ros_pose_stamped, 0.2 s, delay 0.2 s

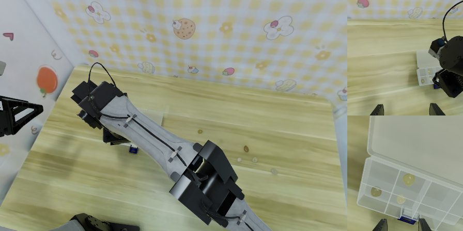R 272 202 50, 4 6 -100, 24 -97 -5, 33. L 260 371 253, 62 -33 -72, -25 -94 22, 49. Camera 101 11 615, 41 10 -91, 11 -99 -6
right_pose: {position: {x: 0.2718, y: 0.2018, z: 0.0504}, orientation: {x: -0.992, y: -0.121, z: -0.021, w: 0.027}}
right_gripper: {position: 0.0332}
left_pose: {position: {x: 0.2599, y: 0.3714, z: 0.2525}, orientation: {x: 0.923, y: -0.079, z: 0.346, w: 0.150}}
left_gripper: {position: 0.0491}

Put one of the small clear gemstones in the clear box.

right_pose: {position: {x: 0.2629, y: 0.1299, z: 0.0610}, orientation: {x: -0.992, y: -0.122, z: -0.019, w: 0.023}}
right_gripper: {position: 0.0336}
left_pose: {position: {x: 0.2600, y: 0.3713, z: 0.2526}, orientation: {x: 0.923, y: -0.079, z: 0.346, w: 0.149}}
left_gripper: {position: 0.0484}
